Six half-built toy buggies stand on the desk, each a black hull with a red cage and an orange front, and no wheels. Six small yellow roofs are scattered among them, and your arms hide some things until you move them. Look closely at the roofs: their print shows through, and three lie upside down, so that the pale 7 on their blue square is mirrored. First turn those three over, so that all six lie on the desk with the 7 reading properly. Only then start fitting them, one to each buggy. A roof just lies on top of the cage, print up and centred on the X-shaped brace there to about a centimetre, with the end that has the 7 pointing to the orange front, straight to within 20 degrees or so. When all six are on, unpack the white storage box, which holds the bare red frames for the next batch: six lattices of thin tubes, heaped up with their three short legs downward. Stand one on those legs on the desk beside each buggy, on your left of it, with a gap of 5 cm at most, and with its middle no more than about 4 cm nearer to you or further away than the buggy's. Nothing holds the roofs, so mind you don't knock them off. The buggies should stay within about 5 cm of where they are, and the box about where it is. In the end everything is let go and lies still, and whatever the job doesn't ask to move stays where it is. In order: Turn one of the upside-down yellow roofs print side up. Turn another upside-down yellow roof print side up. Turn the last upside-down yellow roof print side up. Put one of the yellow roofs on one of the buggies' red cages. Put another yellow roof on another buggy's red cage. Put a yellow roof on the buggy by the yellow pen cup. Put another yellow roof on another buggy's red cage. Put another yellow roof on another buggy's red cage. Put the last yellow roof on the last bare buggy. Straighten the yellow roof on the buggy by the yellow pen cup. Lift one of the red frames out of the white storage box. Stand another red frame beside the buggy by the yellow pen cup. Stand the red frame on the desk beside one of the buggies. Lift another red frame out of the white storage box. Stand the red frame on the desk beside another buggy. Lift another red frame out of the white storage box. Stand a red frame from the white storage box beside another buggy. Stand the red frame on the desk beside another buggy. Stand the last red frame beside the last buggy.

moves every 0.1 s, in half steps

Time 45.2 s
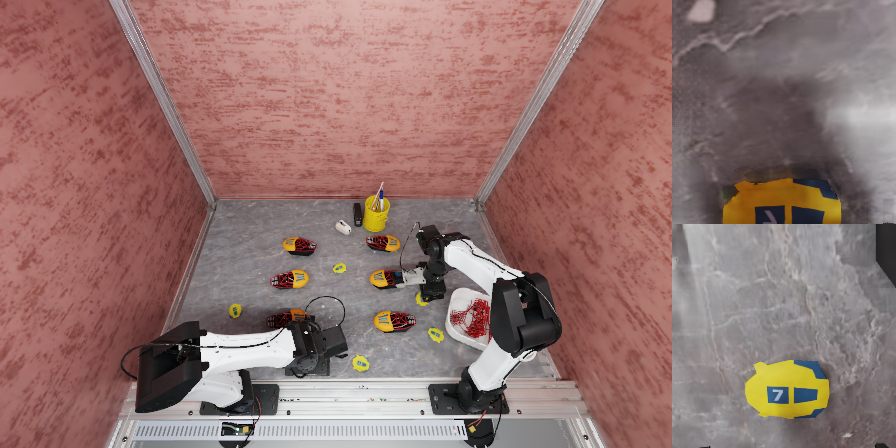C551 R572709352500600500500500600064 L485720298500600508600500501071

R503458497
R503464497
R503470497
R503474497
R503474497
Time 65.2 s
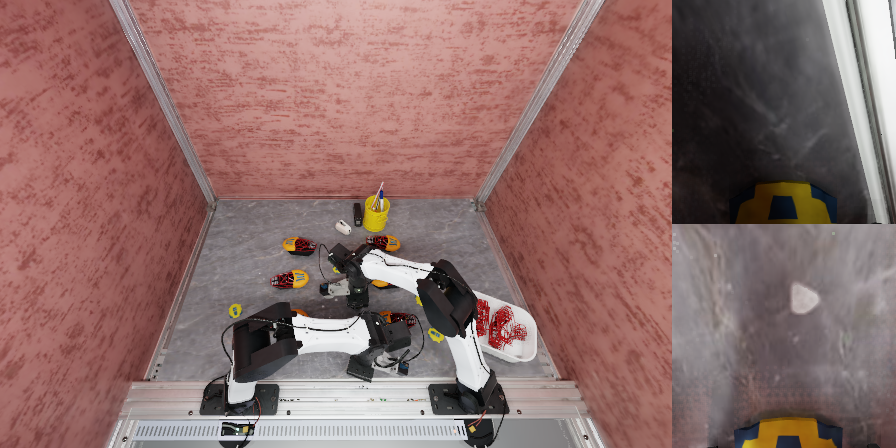C551 R517721348501600503496498600058 L521721298499600500472499404062

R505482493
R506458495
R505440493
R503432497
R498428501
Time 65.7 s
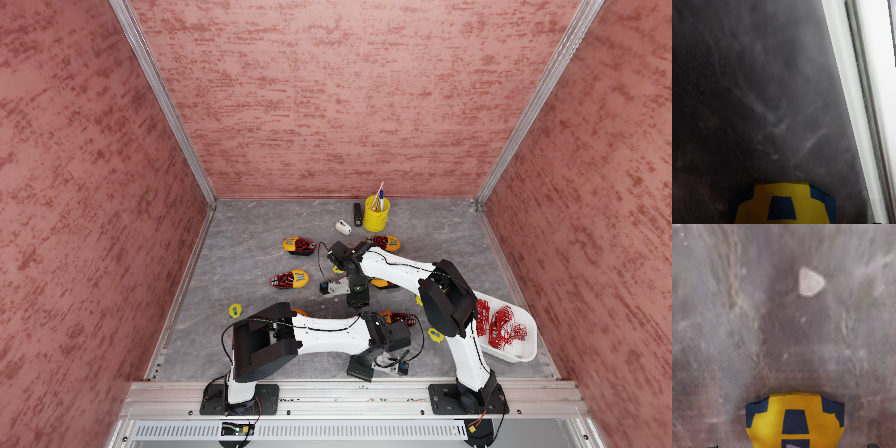C551 R518718348503600501496500600058 L521721298499600500473499404062

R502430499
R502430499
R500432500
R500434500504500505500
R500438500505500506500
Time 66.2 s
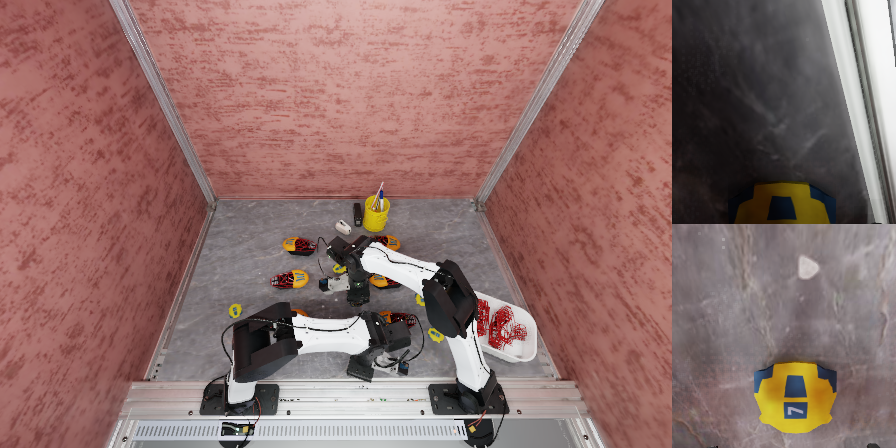C551 R518712348504600500496500600058 L521721298499600500473499404062

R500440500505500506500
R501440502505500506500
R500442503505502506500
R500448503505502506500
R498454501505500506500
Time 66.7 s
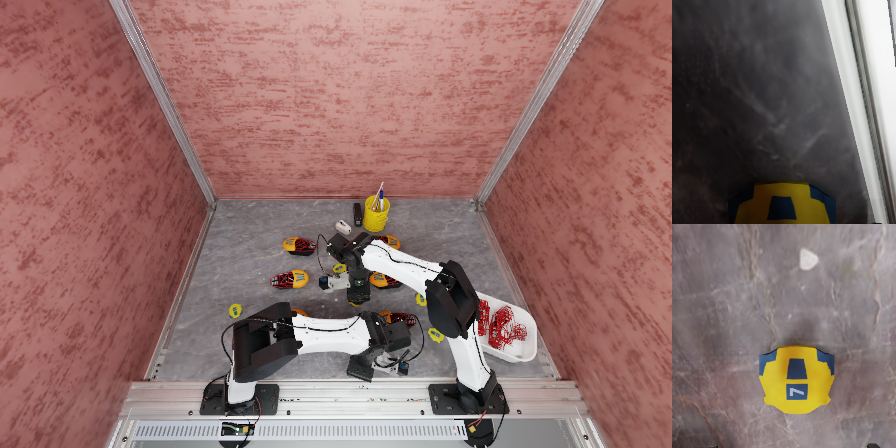C551 R518709348504600499496501600058 L521721298499600500473499404062

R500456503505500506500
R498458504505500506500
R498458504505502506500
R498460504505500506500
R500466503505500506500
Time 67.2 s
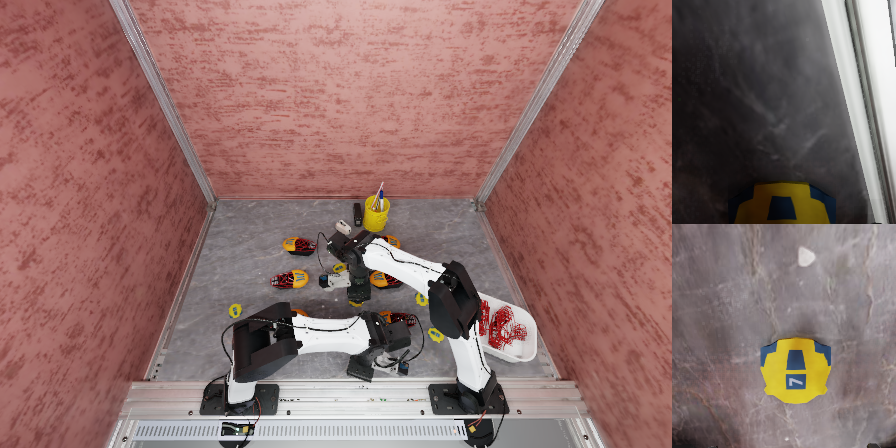C551 R518706348503600501496500600058 L521721298499600500473499404062

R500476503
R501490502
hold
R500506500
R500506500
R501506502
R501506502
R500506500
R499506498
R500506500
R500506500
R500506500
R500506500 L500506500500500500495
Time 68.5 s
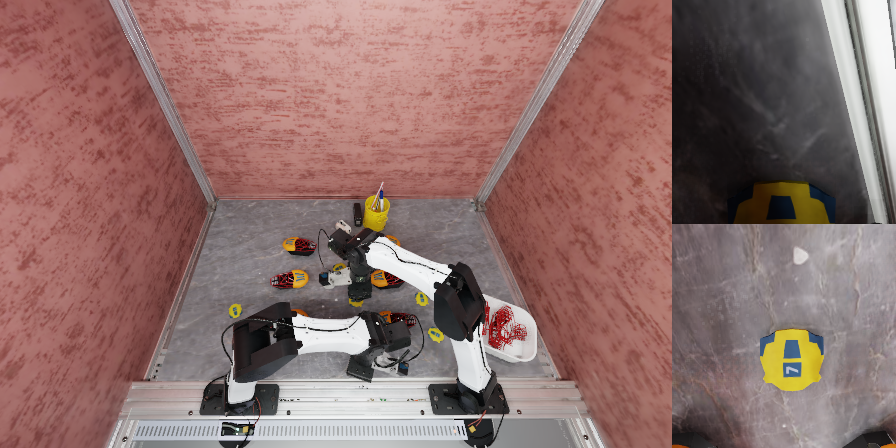C551 R517703348501600502496498600058 L521721298499600500473499404061

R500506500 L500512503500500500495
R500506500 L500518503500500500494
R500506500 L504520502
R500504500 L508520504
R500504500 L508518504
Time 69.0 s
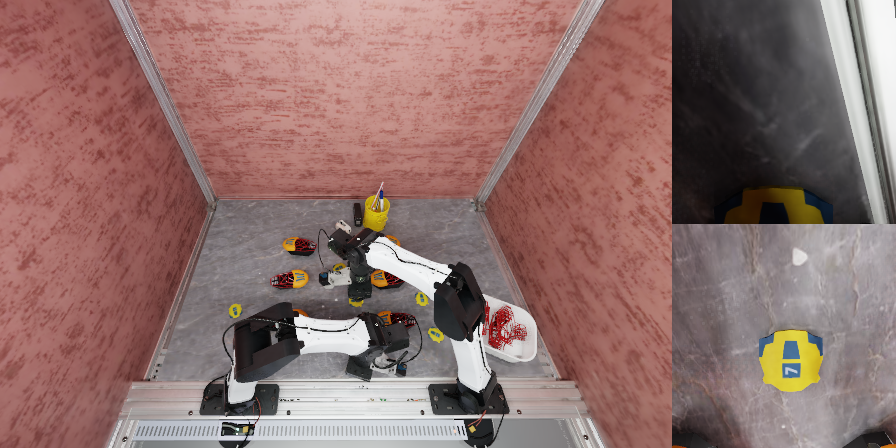C551 R517703348501600502496498600058 L520722298497600499473499404054

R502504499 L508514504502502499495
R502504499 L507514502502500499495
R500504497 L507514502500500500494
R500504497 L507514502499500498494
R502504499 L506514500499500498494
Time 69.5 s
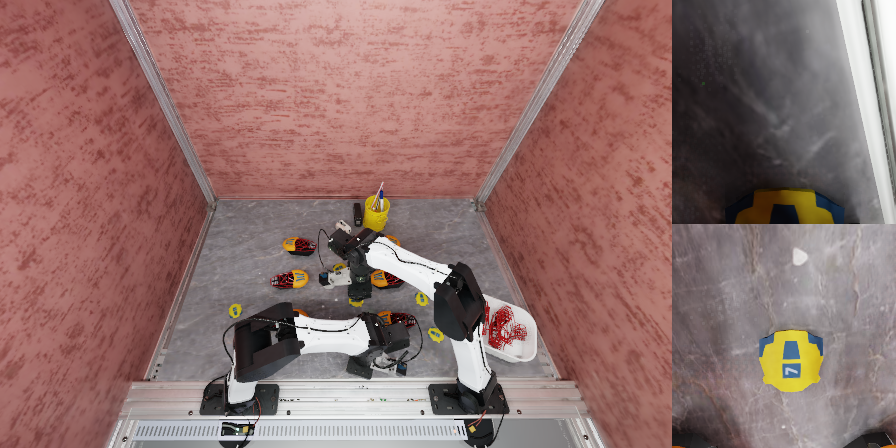C551 R517703348501600502496498600058 L520722299498600501473500404045

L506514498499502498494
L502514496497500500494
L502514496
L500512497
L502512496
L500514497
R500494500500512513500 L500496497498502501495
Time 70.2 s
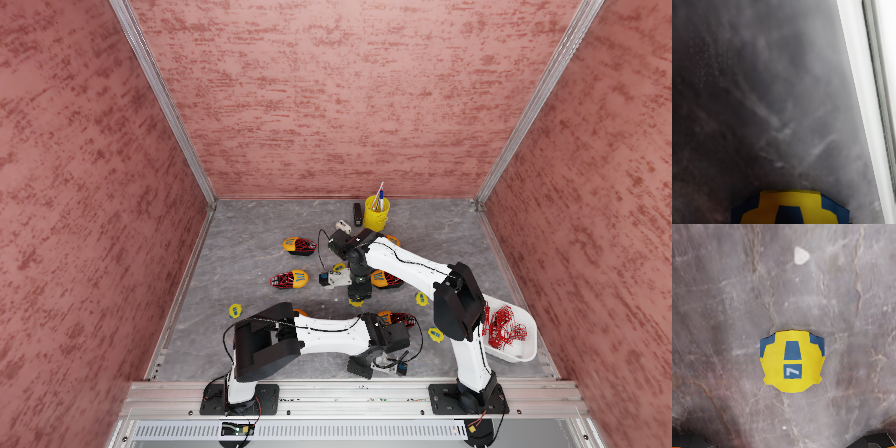C551 R518704348501600502496498600058 L520722299498600501473500404040

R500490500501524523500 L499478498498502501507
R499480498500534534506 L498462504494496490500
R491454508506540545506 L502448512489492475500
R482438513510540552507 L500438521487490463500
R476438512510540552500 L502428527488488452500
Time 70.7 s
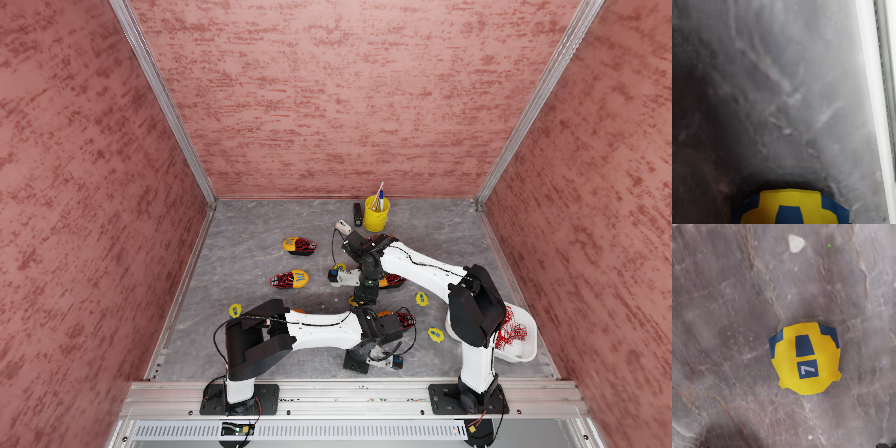C551 R521705346487599500515502599066 L518720300505600495478496403040

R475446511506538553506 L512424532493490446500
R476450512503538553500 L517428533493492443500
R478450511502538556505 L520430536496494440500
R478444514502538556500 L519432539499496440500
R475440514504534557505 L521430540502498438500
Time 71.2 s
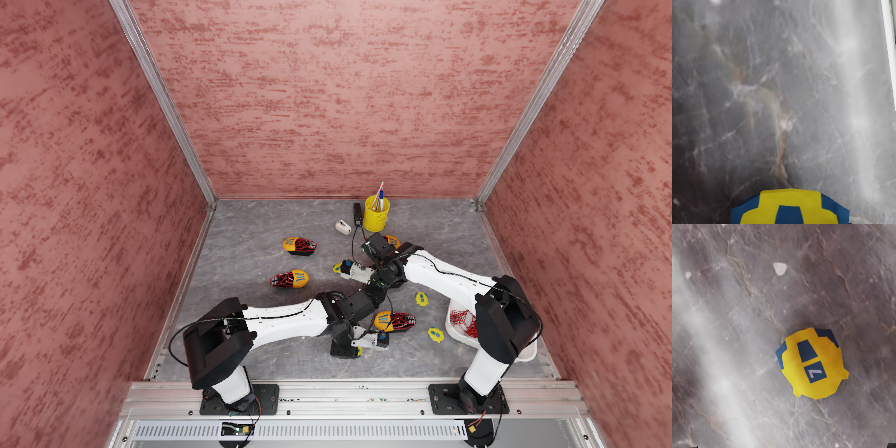C551 R522703345464593504536510593074 L515713306532594490486494401040

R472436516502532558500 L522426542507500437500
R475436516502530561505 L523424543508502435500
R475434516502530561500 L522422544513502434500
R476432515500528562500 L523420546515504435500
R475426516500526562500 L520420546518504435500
